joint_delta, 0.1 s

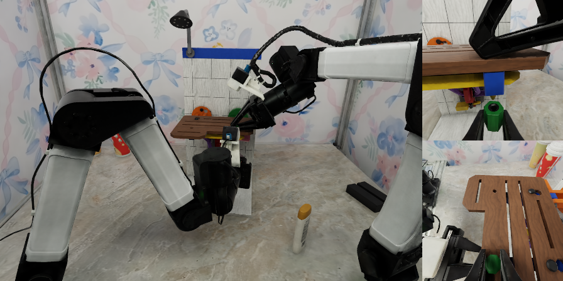R joints 21 86 80 -48 -45 -47, 295 -60 260, 12 81 -57, 99 -13 2, 16. L joints -68 112 45 74 -53 6, 289 -58 176, 97 -26 5, -26 -97 -1, 19. Camera -317 18 484, 92 -2 -40, -2 -100 1

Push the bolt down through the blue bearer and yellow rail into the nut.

R500500500500500500485 L499497499503499501487
